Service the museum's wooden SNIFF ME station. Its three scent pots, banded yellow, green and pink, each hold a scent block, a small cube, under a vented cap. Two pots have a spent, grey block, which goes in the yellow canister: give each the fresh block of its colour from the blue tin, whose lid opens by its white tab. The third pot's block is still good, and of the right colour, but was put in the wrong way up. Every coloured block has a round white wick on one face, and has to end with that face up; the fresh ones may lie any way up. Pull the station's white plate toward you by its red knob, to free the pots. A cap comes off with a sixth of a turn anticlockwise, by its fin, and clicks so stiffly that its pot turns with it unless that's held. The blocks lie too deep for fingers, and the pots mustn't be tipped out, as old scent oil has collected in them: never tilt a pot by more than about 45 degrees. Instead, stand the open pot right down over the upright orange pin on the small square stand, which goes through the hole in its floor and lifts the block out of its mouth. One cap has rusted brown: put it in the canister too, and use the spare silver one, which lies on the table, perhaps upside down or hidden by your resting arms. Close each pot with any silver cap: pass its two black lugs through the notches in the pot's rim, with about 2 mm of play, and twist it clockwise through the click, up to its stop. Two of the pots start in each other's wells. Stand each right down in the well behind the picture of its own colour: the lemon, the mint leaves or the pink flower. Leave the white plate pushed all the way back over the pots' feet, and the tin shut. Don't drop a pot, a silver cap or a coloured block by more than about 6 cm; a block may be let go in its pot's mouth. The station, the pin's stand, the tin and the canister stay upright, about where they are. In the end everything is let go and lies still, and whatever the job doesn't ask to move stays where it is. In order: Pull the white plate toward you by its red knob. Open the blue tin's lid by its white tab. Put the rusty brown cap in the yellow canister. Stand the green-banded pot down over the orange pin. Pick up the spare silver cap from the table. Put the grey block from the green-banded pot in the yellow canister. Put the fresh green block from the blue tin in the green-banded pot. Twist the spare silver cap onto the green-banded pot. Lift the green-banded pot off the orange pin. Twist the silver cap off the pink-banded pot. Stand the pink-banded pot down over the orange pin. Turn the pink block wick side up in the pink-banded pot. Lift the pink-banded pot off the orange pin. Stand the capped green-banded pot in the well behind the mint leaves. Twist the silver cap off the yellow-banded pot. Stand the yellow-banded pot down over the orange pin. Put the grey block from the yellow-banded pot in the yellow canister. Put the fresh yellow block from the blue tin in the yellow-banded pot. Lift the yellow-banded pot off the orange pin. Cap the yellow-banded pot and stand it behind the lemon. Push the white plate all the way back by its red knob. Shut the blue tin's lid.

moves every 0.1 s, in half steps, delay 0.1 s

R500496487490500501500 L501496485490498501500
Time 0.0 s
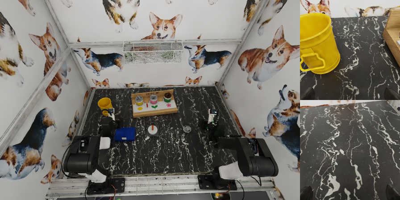C551 R594706375506546589600501493091 L434702377492540591600505506091

R498490473481500500500 L502492468481498500500
R495442470483500499500 L508446460484498501500
R494394477489502499500 L515402457490500501500
R474384473487496498500 L529392455487504500500
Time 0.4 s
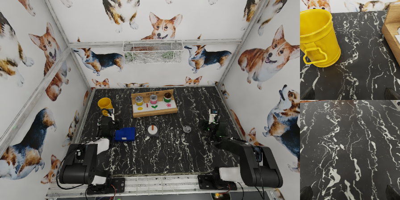C551 R594698372506549587600501493091 L436696372493544589600506505091

R449404460476488497500 L536406448479508499500
R413444440456478495500 L548444434462514500500
R394462427448472494500 L555472423449518500500
R379462420443466491500 L564478412443522500500
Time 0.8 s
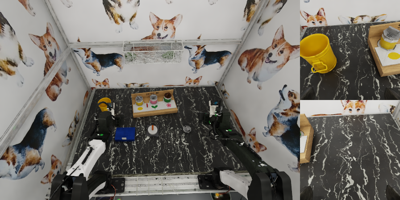C551 R581679369496556583600499505091 L443678366499550587600506497091

R380458415444466491500 L568474404441524500500
R387452425451468491500 L574460404443528500500
R395454435456470489500 L577450408448528500500
R423464451466478492500 L564454426458524499500
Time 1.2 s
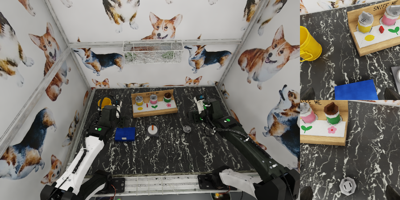C551 R560669361481569570596499526091 L455670357510566575598505483091

R444470464477486493500 L549468444466518500500
R477488474484496495500 L522492459475508500500
R491496480491500497500 L508500472483502499500
R504498486493502498500 L501500483491500499500
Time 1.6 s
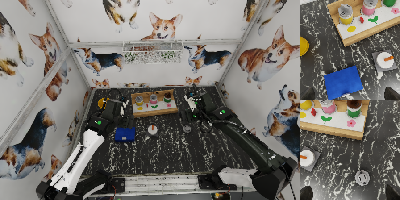C551 R550665357477577559593500536091 L462664350517576563596502472091

R506494492 L501494489
R503492495 L503490495
R501490496 L503488497
R501488497 L503488497
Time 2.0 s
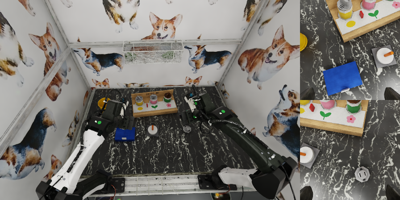C551 R551665356478578558594500535091 L462665349516577561596502472091

R501488497 L503488497
R499488498 L503488497
R499488498 L503488497
R499488498 L503488497
R499488498 L504488499
R499488498 L504488499
R499488498 L502492499
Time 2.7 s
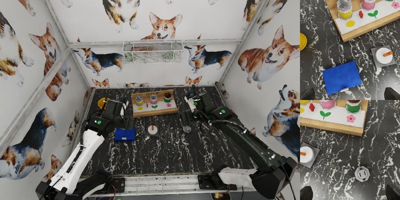C551 R551665356478578558594500535091 L462664349517577561596501472091

R500492500 L500494500
L500494500
L500494500
L500494500
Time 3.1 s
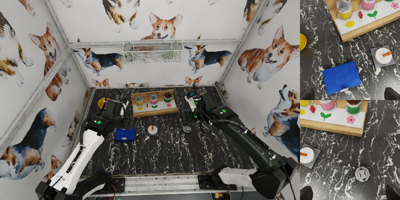C551 R551664356478578558594501535091 L463664349517577561596501472091

L500494500
L500496500
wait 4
R484500522507506502500 L493502511516490497500
R468500544513512506500 L488508521529480493500
R438516567515514508500 L478542509537470492500
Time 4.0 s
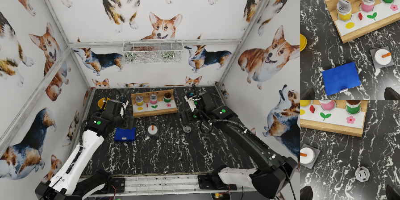C551 R549665358479578559594500534091 L462664349517574565597500474091

R419528581515514508500 L469570502539464491500
R401540591515514508500 L466592492540462493471
R395542597518516509500 L463594491543460490471
R394540602518518509500 L470596487539466491484
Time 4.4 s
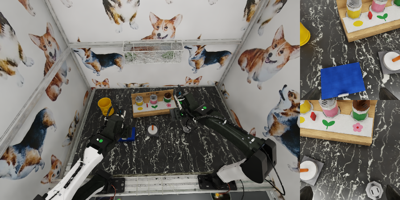C551 R534675369482577561595499530091 L459682343510564576599501487063

R394538602518518509500 L472598486535470493500
R394536602518518509460 L480572496530476495500
R398540599517518507460 L481552506523480494500
R400546594516518505464 L487524517523482494500
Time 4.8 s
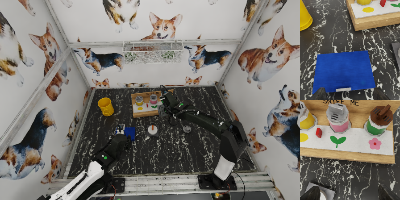C551 R518683382484574565597499525062 L457698339504557582600500494062

R401550591514518504485 L489518518519486494500
R401550591514516504492 L492522513514490498500
R399548592515514506500 L491526511512492498500
R422542576513510506500 L491528511510492499500
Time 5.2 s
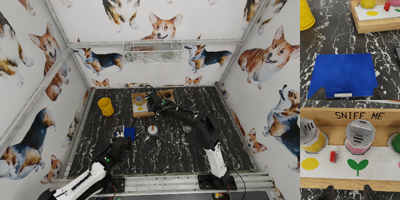C551 R500693396487570570598499519037 L457701341502551586600498498062

R446542560509510503500 L491530511508494499500
R473538540504508501500 L488536508503494503500
R485534532504506501500 L484542503499494504500
R498538520 L484532501499494504500
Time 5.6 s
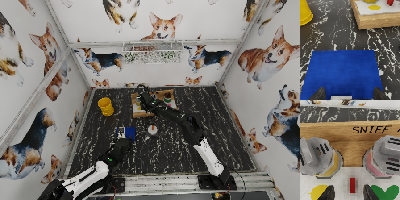C551 R490699406487566574599502516037 L457708342501552585600499499062

R504544518 L485518501503496503500
R508548518 L487506500504496501500
R513552519501504497500 L487506498
R516544516 L486510496
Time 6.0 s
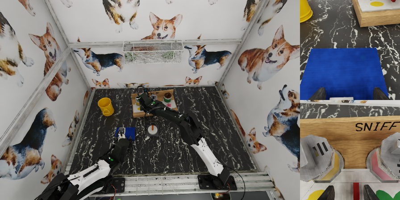C551 R488703407487566574599502515037 L456709342501552585600499500062

R514538512 L486512496
R515534508 L486512496
R515530508 L485512494
R517530507498502494500 L485514494
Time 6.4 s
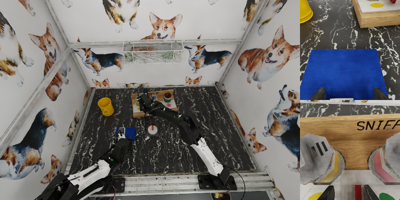C551 R488704407487566574599503515037 L456709342501551586600498500062

R517532507498502494500 L485514494
R517532507498502494500 L485514494
R517532507498502494500 L487514494
R517532507498502494500 L487514494
R516532505498502494500 L487514494
R515528506498502494500 L487514494
R510518505 L487514494
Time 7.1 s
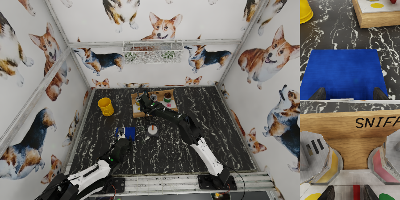C551 R489706408487566574599502515037 L456709342501551586600498500062

R506508504 L487512494
R503504503 L491506497
R503504503 L492502501
R503504503 L494500502
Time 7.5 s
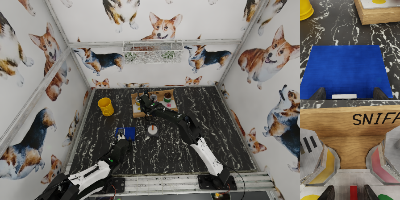C551 R489707408488567574599501515037 L456711341500552585600499500062

R503504503 L494500500
R503504503 L494500500
R503504501 L494500500
L494500500
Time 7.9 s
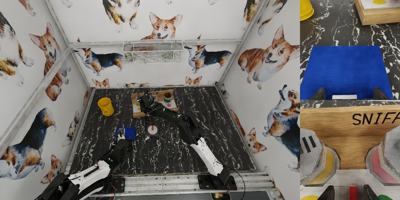C551 R490708408489566574599501515037 L455711341500552585600499501062

L494500500
L494500500
L494500500
L496500499
L496500499
hold
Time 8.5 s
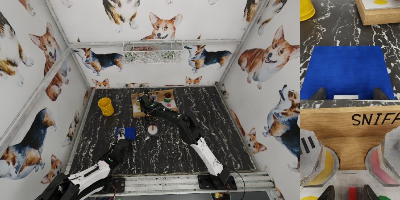C551 R490708408489566574599501515037 L455711342499552585600499501062

hold
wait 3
R500500500500500500464 L500502500501500502460
R500498500500500500464 L500502500501500502460
R500498500500500500485 L500502500500500500473
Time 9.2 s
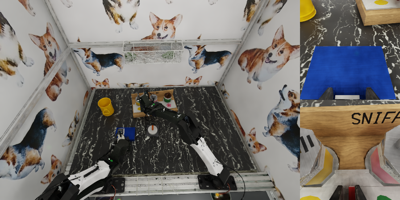C551 R490708408490566574599500514012 L455710342499552586600500502035

R496498499499498503494 L502502499500502500489
R496498499499498503494 L502502499500502500489
R493498498499498503494 L502500499500502500489
R493498498
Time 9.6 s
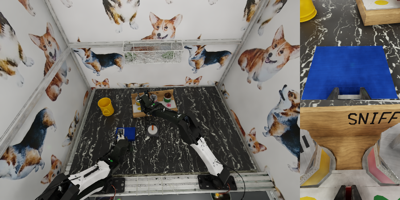C551 R491708408490566574599499513008 L454710342499551586600500502028

R493498498
R496498499
R494498500
R494496489 L503508489475504502490
R495494478502500506494 L503516476451508503490
R500496468 L503502476434508503490
R505498458 L501494477425506503490
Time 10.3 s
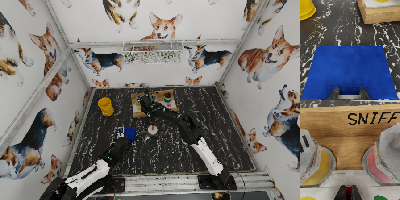C551 R491708407490565575599500514008 L454708342499561579600500501028

R507500456496500501494 L501490477423506502490
R507502456 L500488475421504503490
R506502467 L499486477420504501490
R504500473494500500494 L497484478420504501490
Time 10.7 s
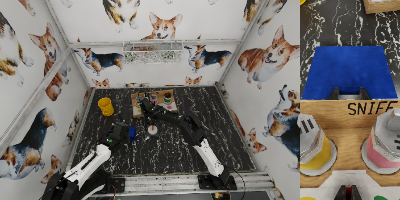C551 R491708403489565576599500514008 L454703344499581559600500502028

R503500482494500500529 L498482480420506501490
R503500484494500500529 L498480480420504501490
R501500485494500500522 L496480480420504501490
R498492488 L496478480420504501490
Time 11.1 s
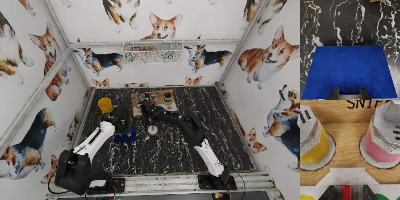C551 R492709401490566575599499514035 L454698349500596529600500502028

R498470482 L497478484422504500490
R500448475497498503500 L496478487422502500490
R512424471499496504500 L498484507435500500490
R523398467501496508500 L501488523447498498490
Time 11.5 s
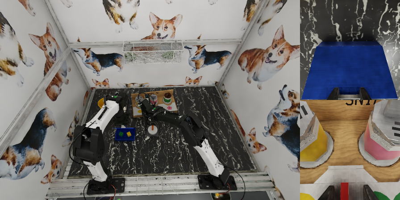C551 R493709400491567574599498514036 L454695355500600498600500501028

R530384476507488515500 L502492506464498499490
R534382487513482519500 L502494487475498500490
R537398473517462520540 L501496470481500500490
R539412464520448523540 L501496470481500500490
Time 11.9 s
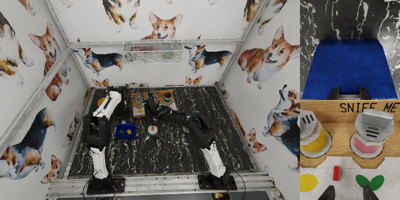C551 R501699395485566573598500520054 L454694360500599486600500501028

R536420438525428525536 L501496472483498499490
R524412425529414531516 L502496474483498499490
R517406417533406536508 L503496476485498499490
R512402414535400537500 L501496477485498501490
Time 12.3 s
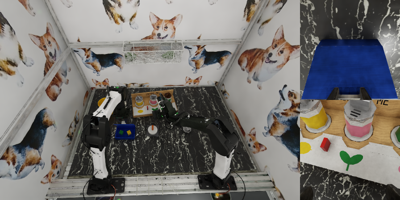C551 R514698383459562566587506549090 L454694360500599485600500501028

R509406411536400539500 L501498477485498501490
R508414403535398537500 L501496477485498501490
R510424394533398536500 L503496476485498501490
R513430386530398534500 L503498476485498499490
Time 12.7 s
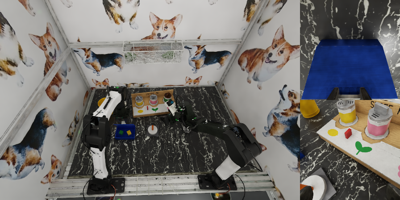C551 R521693374430550551564511576090 L454694360500599485600500501028

R518430382526400536500 L503496476485498499490
R526430380523400539500 L503496476485498499490
R527436388522412535500 L501496477485498501490
R526440399521422531500 L501498477485498501490
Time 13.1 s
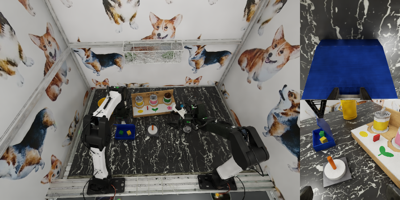C551 R528688363410536523528509596090 L454694360500599485600500500028

R514436428519438527500 L501498477485498501490
R509442451514450525500 L501498477485498501490
R504462461504466520500 L503498478485498501490
R503474463499478515500 L503498476485498499490
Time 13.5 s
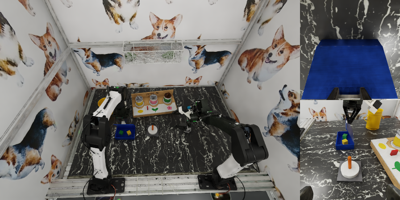C551 R531682357404527500499498600090 L454694359500599485600500500028

R500476466495486512500 L501496479487498500490
R498472475495490512500 L501498479487498500490
R498472480495492512500 L502498480487498500490
R497470484495494512500 L502498480487498500490
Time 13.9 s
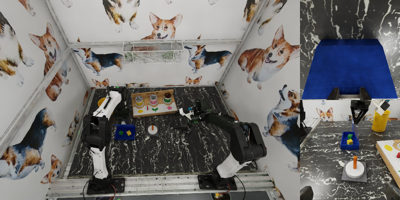C551 R532683355404526497496498600090 L454694359500599484600500500028

R497470484495494510500 L502498480487498500490
R497472484495494510500 L503498482487498500490
R497472484495494510500 L501498483489498499490
R497472484495494510500 L501498483489498499490
R497472484495494510500 L501498483489498499490
R497472484495494510500 L501498483489498499490
R497472484495494510500 L503498482489498499490
R497472484495494510500 L503498482489498499490
R497472484495494510500 L501498485489498499490
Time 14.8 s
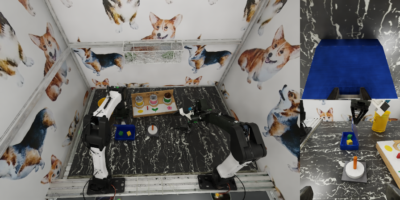C551 R532682355404526497496498600090 L454694359500598483600500501028

R497472484495494510500 L502498487492498501490
R498474486497494509500 L502498487492498501490
R499476490498496507500 L502498487492498501490
R499480496 L502498487492498501490
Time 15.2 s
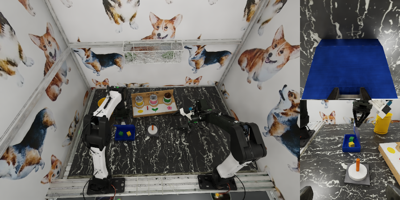C551 R532681353403523495495500600090 L454694358500598482600500501028

R499482498 L502498487492498501490
R499484498 L502498487492498501490
R500484500 L502498487492498501490
R500484500 L503498489494498500490
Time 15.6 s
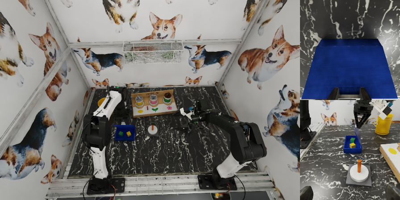C551 R532681353403522494494501600090 L454694358500598482600500501028

R500484500 L501498491
R500484500 L503498495
R500486500
R498486501
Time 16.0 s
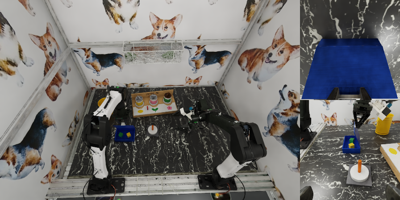C551 R532681353403522494494502600090 L454694357500598479600500501028

R498486501
R498484501
R500486500 L503500501500500500523
R500486500 L501500502500500500523
R500486500 L501500502500500500516
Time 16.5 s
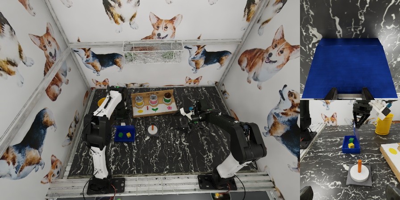C551 R532681353403522494494502600090 L454693356500598478600500501049

R500486500 L501504504
R500486500 L501504504
R500486500 L502506506
R498488501 L502506506
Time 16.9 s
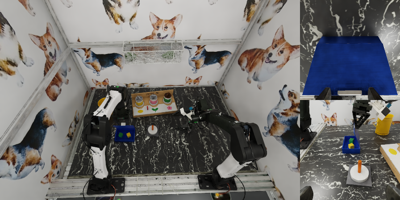C551 R532680353403522494494501600090 L454693356500597478600500501049

R498488501 L502506508
R499488503 L501488510513500500500
R501488502 L501468515523498501500
R501488502 L502458499527498500500
R500490500 L502450487531498498500
R500490500 L503464465525500500500
R500490500 L503482457517500501500
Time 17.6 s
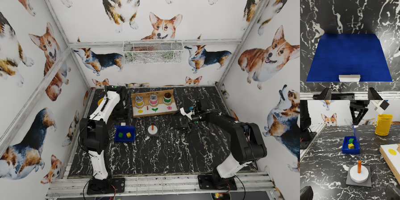C551 R531680353403522494494501600090 L454688354501599485600499503049

R500490500 L502504461513502502500
R500490500 L501516470513502502500
R500490500 L500530494513502500500
R500490500 L501538515513502500500
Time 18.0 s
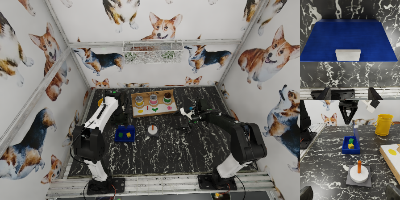C551 R531680353403522494494501600090 L454688345501599486600499502049

R498494501 L499542530511502501500
L497542535509502501500
L497536541507502502500
L497530547
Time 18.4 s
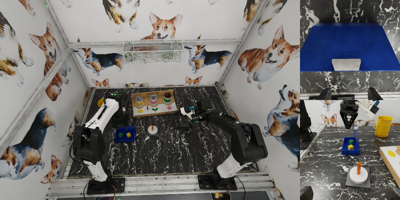C551 R531679353403522494494499600090 L455692347501599488600499502049

L495520554507502502500
L496508564511502501500
L494506565511502501500
L493510561511502501500
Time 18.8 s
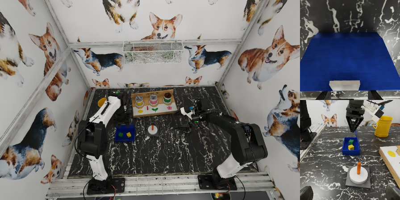C551 R531679353403522494494499600090 L455694352501599487600499503049

L493518557509504501500
L493522555507504502500
L493524555507504502500
L492526553507502502500
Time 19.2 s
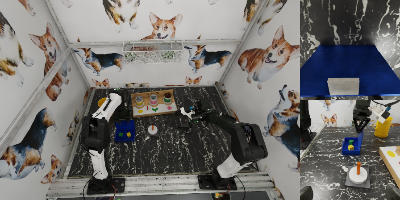C551 R531679353403522494494499600090 L455696360502599487600499503049

L492518539507502502500
L493512530509504501500
L495506523509504503500
L494504521509504503500
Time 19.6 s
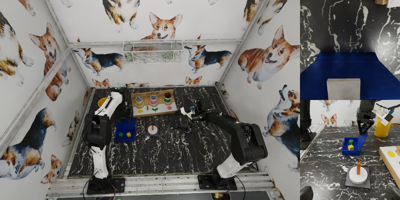C551 R531679353403522494494499600090 L455698362501599486600499503049

L494506521509504503500
L494506521509504501500
L495500510515506499500
L496496499518508498500
L490488482530516496500
L486474471544524492500
